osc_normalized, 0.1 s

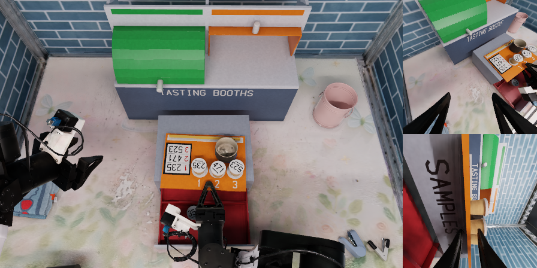R 228 -15 125, 100 3 0, 0 0 100, 27. L 268 250 259, 62 -44 -65, -58 -82 0, 71. Camera 2 -4 867, 45 1 -89, 1 -100 -1

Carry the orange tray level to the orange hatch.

[0.000, 0.000, 0.000, 0.000, 0.000, 0.000, 0.45, 0.000, 0.000, 0.000, 0.000, 0.000, 0.000, -0.53]
